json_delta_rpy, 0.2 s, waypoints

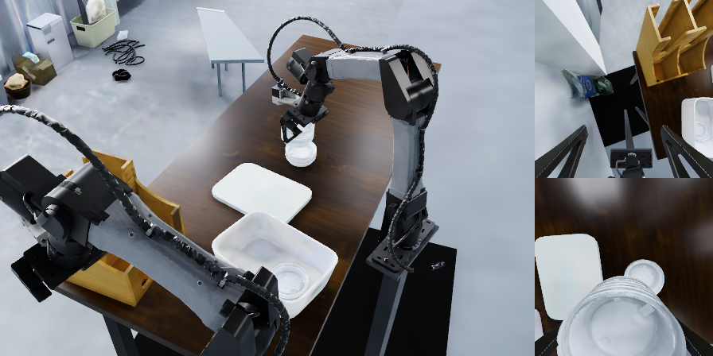R 385 -382 131, 32 3 -95, 0 -100 -4, 89. L 277 354 328, 49 0 -87, 1 -100 1, 93. Camera -280 537 939, 49 -58 -65, -77 -64 0

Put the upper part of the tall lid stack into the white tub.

{"right": {"position": {"x": -5.6, "y": -0.8, "z": 6.1}, "rotation": {"roll": -1.1, "pitch": 0.1, "yaw": -0.7}, "grip": 0.89}, "left": {"position": {"x": -0.1, "y": -0.1, "z": 0.0}}}
